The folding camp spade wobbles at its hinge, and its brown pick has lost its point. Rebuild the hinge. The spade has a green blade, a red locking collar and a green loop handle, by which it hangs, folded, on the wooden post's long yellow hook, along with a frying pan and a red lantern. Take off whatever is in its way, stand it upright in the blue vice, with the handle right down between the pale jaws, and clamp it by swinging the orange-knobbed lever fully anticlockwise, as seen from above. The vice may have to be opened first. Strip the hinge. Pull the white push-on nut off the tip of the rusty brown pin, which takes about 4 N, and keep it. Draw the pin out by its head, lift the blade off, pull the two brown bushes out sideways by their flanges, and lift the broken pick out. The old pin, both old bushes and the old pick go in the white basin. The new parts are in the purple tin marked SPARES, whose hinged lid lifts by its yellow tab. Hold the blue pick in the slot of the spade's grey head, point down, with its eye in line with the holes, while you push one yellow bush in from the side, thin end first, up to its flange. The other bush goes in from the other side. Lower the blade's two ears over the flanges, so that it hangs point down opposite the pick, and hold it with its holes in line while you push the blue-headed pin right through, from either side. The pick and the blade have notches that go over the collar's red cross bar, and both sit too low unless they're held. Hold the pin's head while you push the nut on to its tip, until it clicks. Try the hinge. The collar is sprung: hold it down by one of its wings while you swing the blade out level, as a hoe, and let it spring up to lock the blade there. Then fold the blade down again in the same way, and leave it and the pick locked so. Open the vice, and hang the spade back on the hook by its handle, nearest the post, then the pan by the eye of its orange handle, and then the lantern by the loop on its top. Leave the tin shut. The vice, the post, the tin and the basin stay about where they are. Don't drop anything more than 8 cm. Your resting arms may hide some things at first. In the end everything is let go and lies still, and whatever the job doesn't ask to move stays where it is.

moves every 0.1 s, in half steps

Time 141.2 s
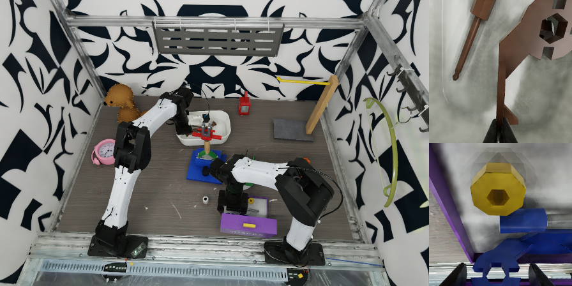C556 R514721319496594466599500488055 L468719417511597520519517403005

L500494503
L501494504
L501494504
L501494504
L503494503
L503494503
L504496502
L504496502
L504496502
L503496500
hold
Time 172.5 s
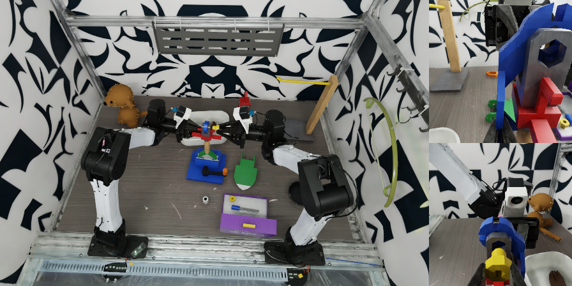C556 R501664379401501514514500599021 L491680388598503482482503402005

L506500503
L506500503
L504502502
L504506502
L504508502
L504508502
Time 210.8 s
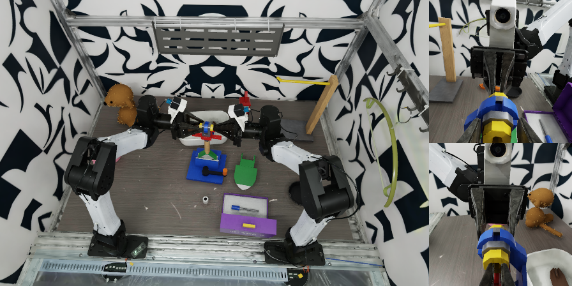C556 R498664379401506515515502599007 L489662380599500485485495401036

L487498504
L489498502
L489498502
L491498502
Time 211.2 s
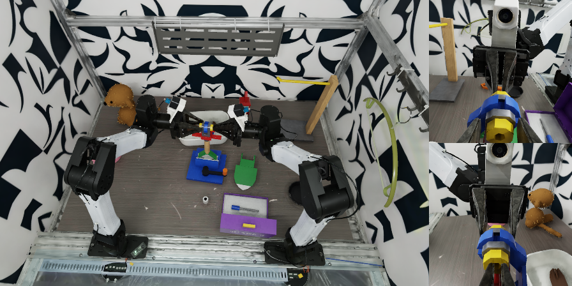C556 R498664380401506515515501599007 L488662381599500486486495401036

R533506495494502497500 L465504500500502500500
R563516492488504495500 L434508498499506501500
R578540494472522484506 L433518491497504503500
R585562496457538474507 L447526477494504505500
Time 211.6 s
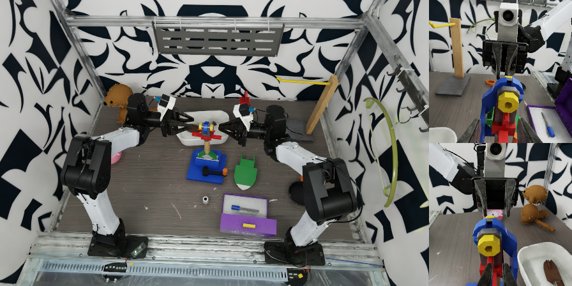C556 R502664380402508518519502598010 L480663384599500488488495401036

R569578489446548467511 L474526459494506508500
R560590489440554463508 L487518450497506508500
R560602489435558461511 L492514443501506510500
R563606489433560461508 L493514442505506512500
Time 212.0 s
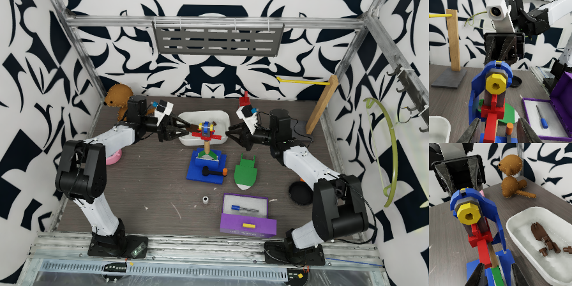C556 R511671380413529539545517588026 L477667380599503488488494401036

R563606484433562461511 L492524434506504516500
R565604479433562464508 L490538423506502522500
R566598478434564463512 L498560411505500530500
R568590477437564463508 L504570405508496536500
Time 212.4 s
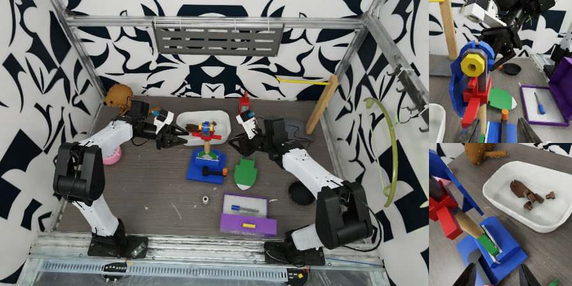C556 R516684379432556548570528566041 L475673373598514489489497401036

R566580478440564463511 L528584402509494540500
R568572479442564466507 L549592411509492543500
R569576478441564464511 L571596423509490543500
R569584475438564464508 L580600436509486543500
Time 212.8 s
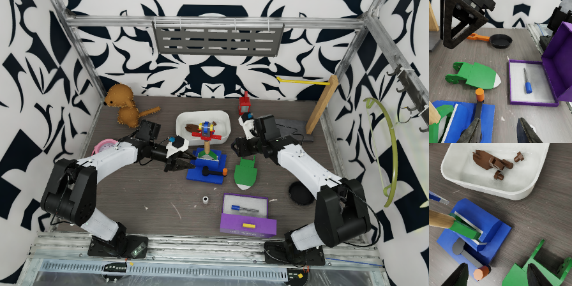C556 R521691378456576549589527538055 L484688355593536488488498401036

R568586468437562463512 L585602442508484544500
R568582465438562461508 L584600446509484543500
R569578463438562461511 L581598449508484541500
R569574460438562461508 L578606449506484543500
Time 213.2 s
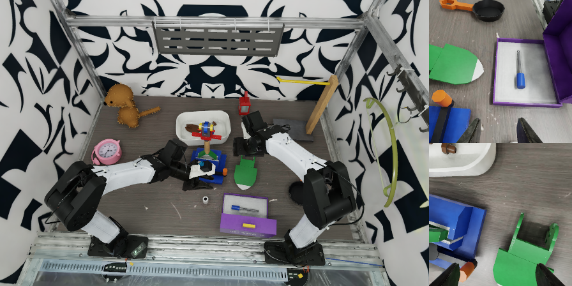C556 R526701378480591535598518507070 L499702342582556490488500401036

R561570466444556464512 L577614433503490543500
R554566476448550466508 L578612419502498541500
R544546474462536475500 L551572449503498527500
R540528470473524482500 L526528487505494512500
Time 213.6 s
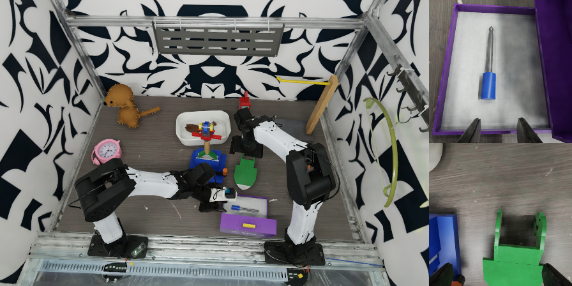C556 R529709380496598521599507487079 L510719329569571486484497401036

R537512461481516488500 L505500514504490502500
R532506466485510489500 L504494513504492499500
R528506472486508491500 L502494509
R527506473488508492500 L503494506
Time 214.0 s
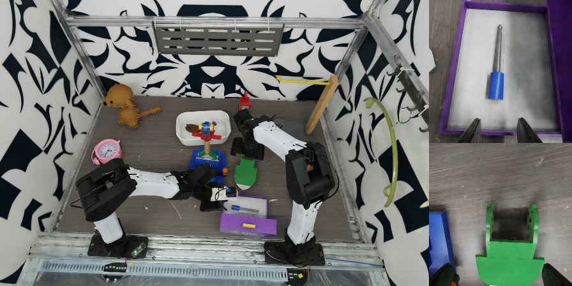C556 R530710378499598517598504482079 L510720330568573490488498401036

R522504477489506494500 L501494501
R517504482493504495500 L501494499
R511502488494502497500 L501494499
R507502493 L501494499
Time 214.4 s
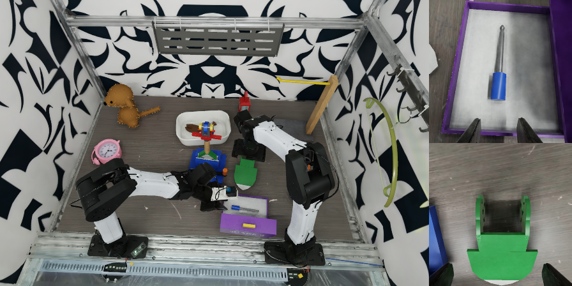C556 R532710375502599513598500481079 L510720331568573491489499401036

R504500496 L500494497
L500494497
L500496497
hold
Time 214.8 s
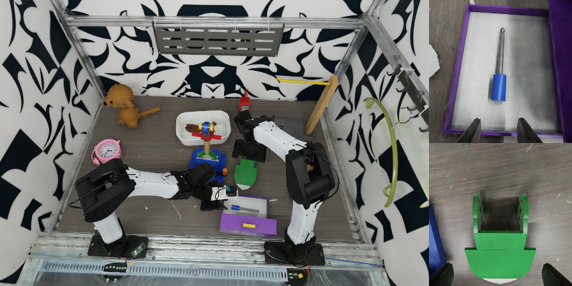C556 R532710375503599512598500480079 L511719331569572492489499401036

hold
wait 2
R501530516507500502500 L527512500
R501560528513502502500 L554522503500502497500
R503568521510502502500 L559530503
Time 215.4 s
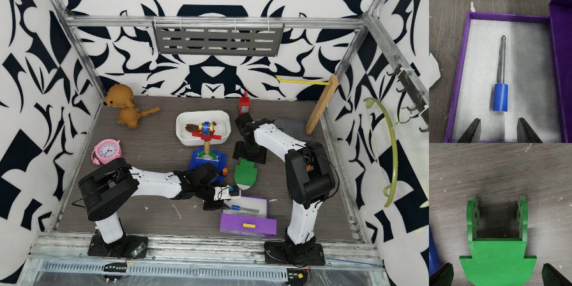C556 R533715375503599514598500479079 L515719331570571492488500401036

R502560517506500500500 L547542498499502501500
R496542514503500500500 L523536496
R498532510500500500500 L514528498498500504500
R500524506 L510520499
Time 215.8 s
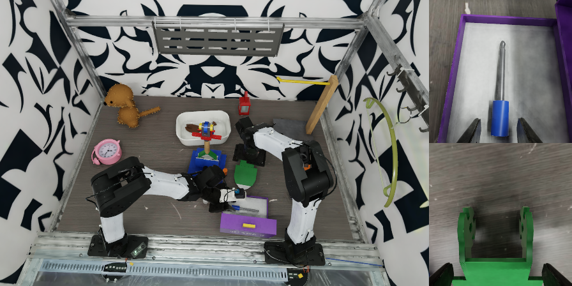C556 R534719376502599516598501479079 L519722331570571491487500401036

R500520503 L507518502
R500520500 L504518499
R500518500 L504520499
R500518500 L503520497
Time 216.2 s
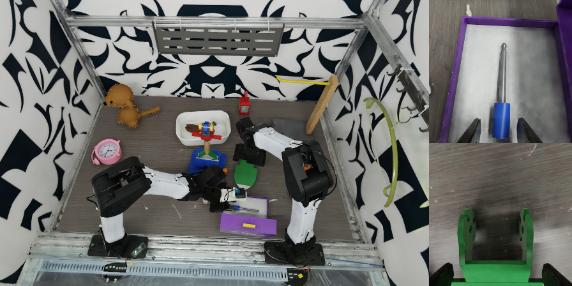C556 R534720377502599516598502479079 L519722331570571491487500401036

R499518499 L503520497
R499516499 L501516499
R500510500 L500508500
hold
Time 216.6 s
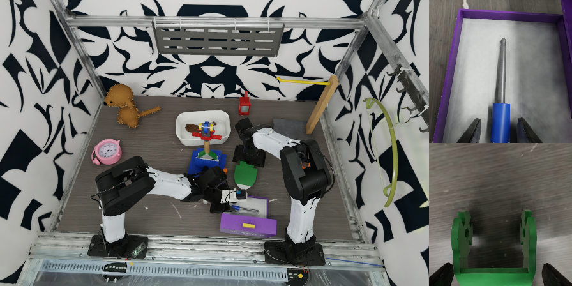C556 R534722377503599515598501479079 L519724331569572490487499401036

hold
hold
hold
L500500500500500500464
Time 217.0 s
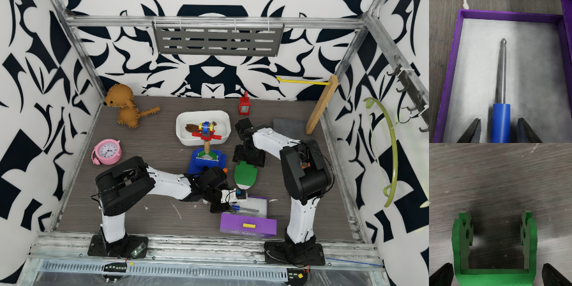C556 R534722377503599515598501479079 L519724331569572491487499401026

L500500500500500500464
L500500500500500500486
L500502500500500500486
L500500500500500500486
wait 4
R500500500500500500460 L490472495497502506490
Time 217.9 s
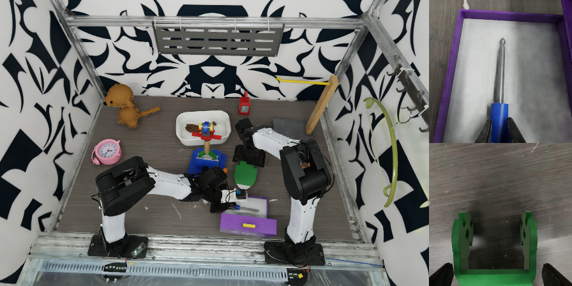C556 R534722377502599515598501479070 L519724331568572491487499401016

R499500499500500500460 L479446492494504508490
R500500500499500499460 L449418503497508506490
R500500497499500499460 L421398517501512499490
R500500497499500499460 L391394534506514495490
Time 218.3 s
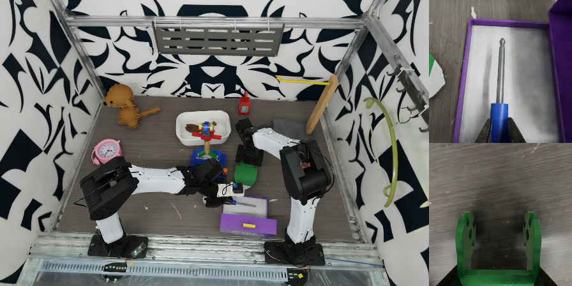C556 R534722377502599515598501479059 L513713334568573491487500401016

R501500499499500499460 L372406537504514496490
R503466497500500497490 L363418527503516497490
R504430496502502496490 L360426518501518499490
R488400487527500494490 L365422514500520497490
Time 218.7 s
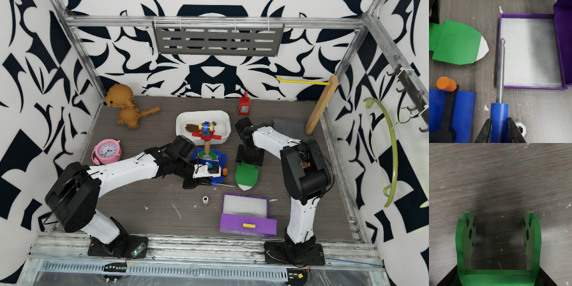C556 R535719376505599513598498478059 L493699346569572495488505401015

R470378481554498497490 L370412514502522493490
R458372465571496498490 L376404518502522490490
R452374465578498500490 L377402516502520487490
R445376477589500500490 L391404525502518487490
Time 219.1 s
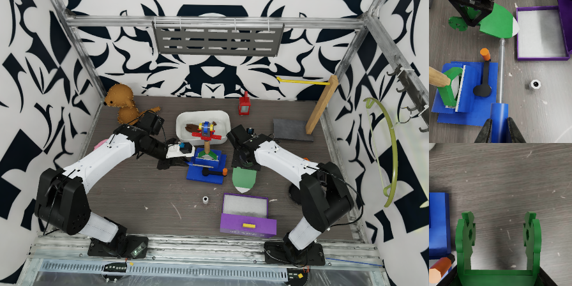C556 R529706368506593536599499484059 L475686356571570499487511401015

R437370481598502498490 L405408535499516487490
R419354482607498503490 L429420550495514488490
R407338484614498507490 L444428561491512490490
R407338489608498513490 L460430581495510488490
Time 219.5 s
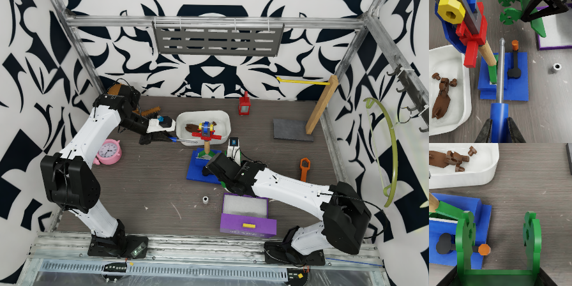C556 R513690358502565576600498499059 L460671376573568503486519403015

R410342495600498515490 L469426603502506487490
R420354504588500517490 L481448560498506489490
R424364509580500517490 L493472507491506490490
R435392515564500515490 L502490463483506491490
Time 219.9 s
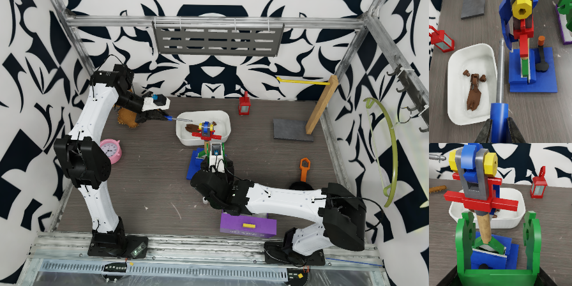C556 R498676357494532594600499507059 L457665391574567506486525404015

R442410520553498511490 L505490461486504491490
R474434537535500512490 L504488469489504491490
R497452551522504512490 L506488471489504491490
R509458540513504515490 L504488475492502491490
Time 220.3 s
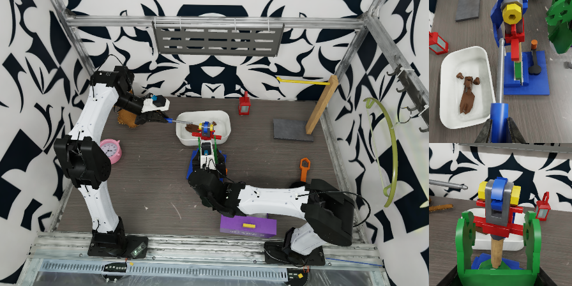C556 R494672363494519598600495507059 L457664388575566503485521403015

R504464526511502515490 L501490483495500494490
R491466505508496515490 L499492490
R489468499506496516490 L497490494
R489470499506496516490 L497490497
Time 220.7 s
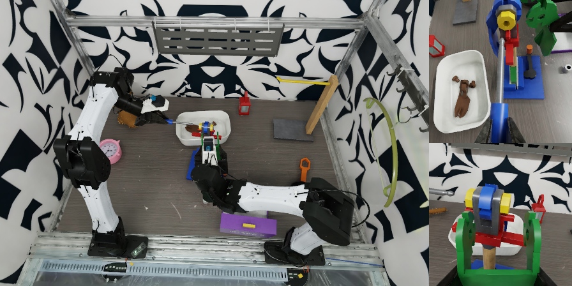C556 R495672365496518598600494505059 L458663386577564501485519403015

R490470501506496516490 L499494499
R492470500506496516490
R494474500506498513490 L500504503
R497478500504498510490 L500504503
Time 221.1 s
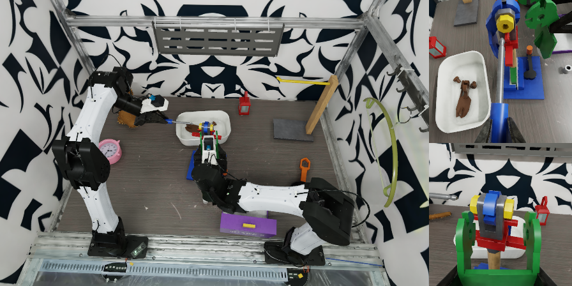C556 R494670365494517598600498506059 L457663386577564502485520403015

R499484499504500507490 L500504503
R500488497 L498504504
R501490499 L500504503
R503492497 L500502503
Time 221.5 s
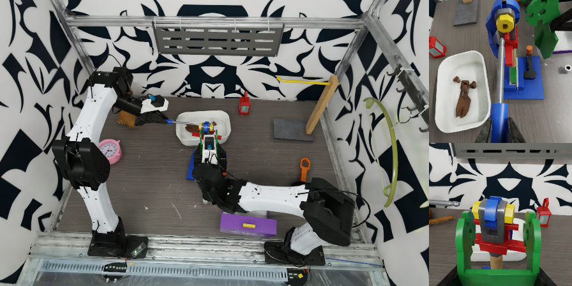C556 R494668365493515599600501507059 L457663386577564501485520403016

R503496497 L500502503
L498502504
L500502503
hold
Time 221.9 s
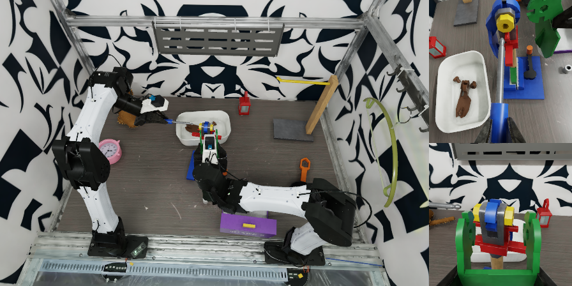C556 R494668365493514599600502507059 L457663386577564502485520403016

hold
hold
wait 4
R496504504496500496490
R490506507493500495490
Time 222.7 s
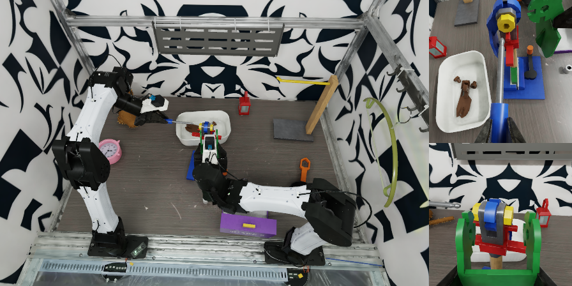C556 R494668365493515599600500507059 L457663386577564502486520403016

R491502517494500497490
R492496524
R489502521
R488510516
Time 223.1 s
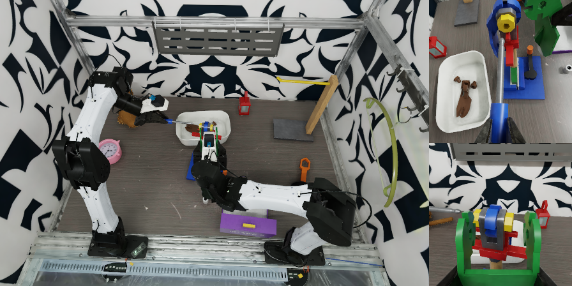C556 R494666366494515599600500506059 L457663386577564502486520403016

R477512513
R471510513
R472508511
R480508510
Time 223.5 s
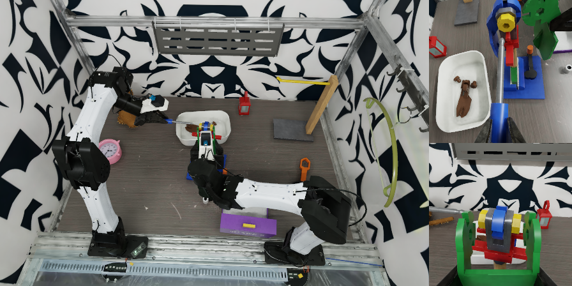C556 R492666367494516599600500506059 L457663386577564502485520403016

R488510508
R491510508497506500490
R494512511497514500490
R492512512497518500490
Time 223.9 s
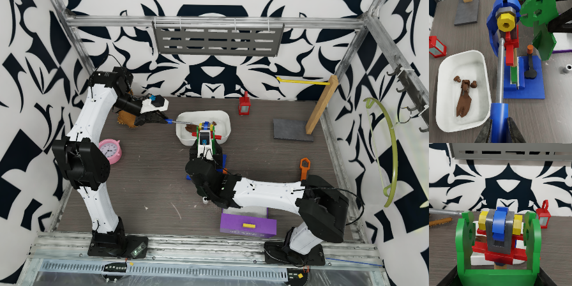C556 R491666368497516599600500503059 L457663386577564502485520403016

R491510511497518500490
R491510508497518500490
R492510510497518500490
R497510511497518500490
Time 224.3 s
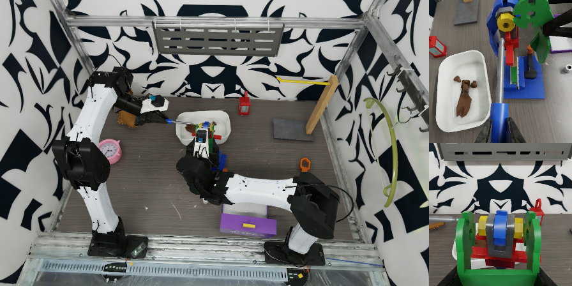C556 R490666369505516599600500495059 L457663386577564502485520403016

R499512514497518500490
R501512510497512500490
R502514509499508499490
R503516506
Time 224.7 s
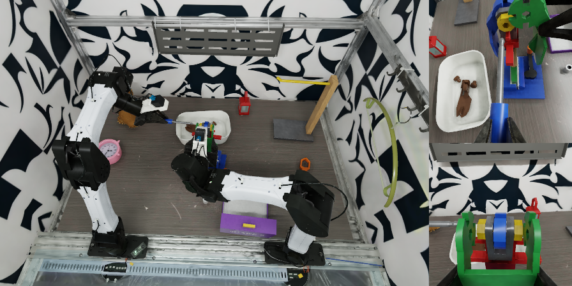C556 R490666370510517598599501490059 L457663386577564502485520403016

R503514506
R501514507
R501514507
R500512506
R500506503
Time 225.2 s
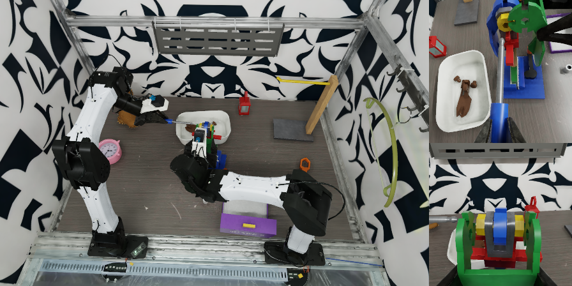C556 R490668370511517598599500489059 L457663386577564502485520403016

hold
R499496501
hold
hold
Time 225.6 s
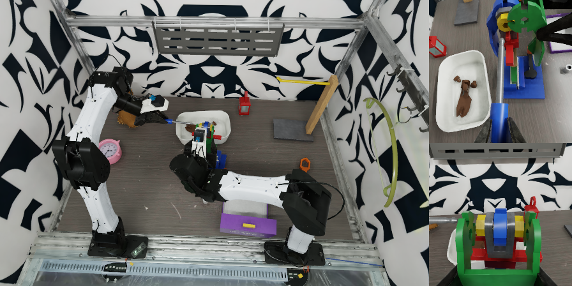C556 R490667370511517598599500488059 L457663386577564502485520403016

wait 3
R500502508
R499502514
R500502521
R499500525499500501490
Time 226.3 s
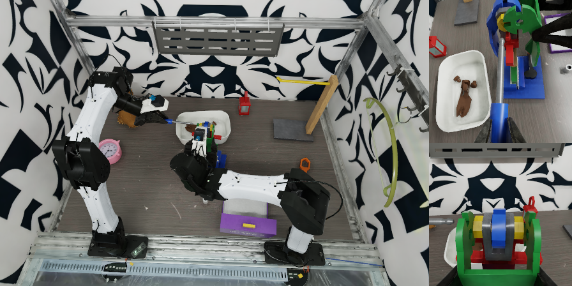C556 R490668372513517598599499487059 L457663386577564502485520403016

R496496520
R498496518
R499500517499498501490
R499502517
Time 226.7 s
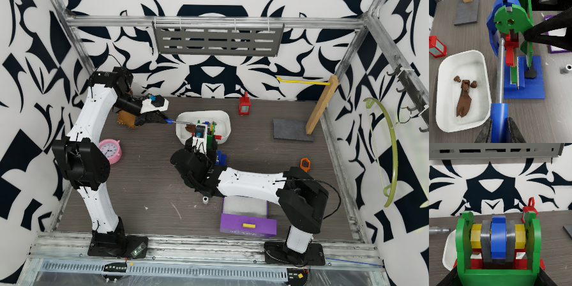C556 R491668374514517598599500486059 L457663386577564502485520403016

R498502513
R498500507
R497500506
R497504506
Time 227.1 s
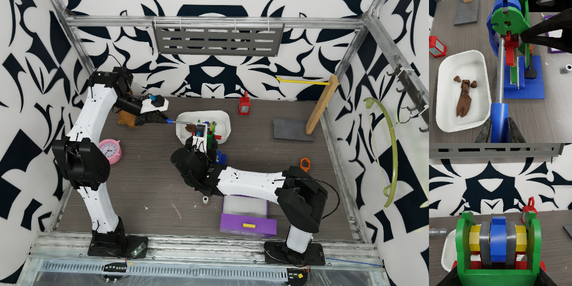C556 R491668375514517597599500486059 L457663386577564502485520403016

R497508506
R498512504
R497512503
R499512501
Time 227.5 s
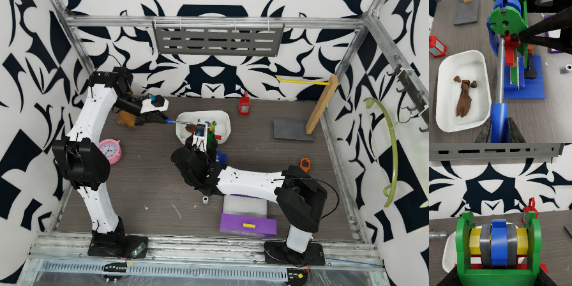C556 R491668376514517598599501485059 L457663386577564502485520403016

R499512501
R500514500
R500514500
R500514500
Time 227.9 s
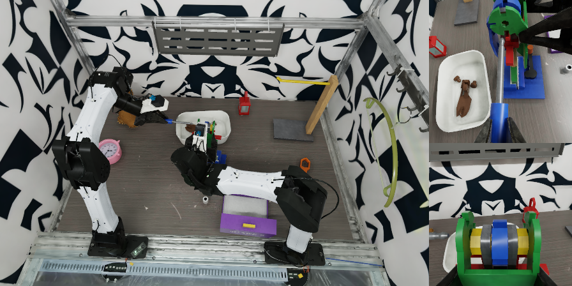C556 R491668376514517598599502486059 L457663386577564502485520403016

R500512500
R500510500
R500506500
hold
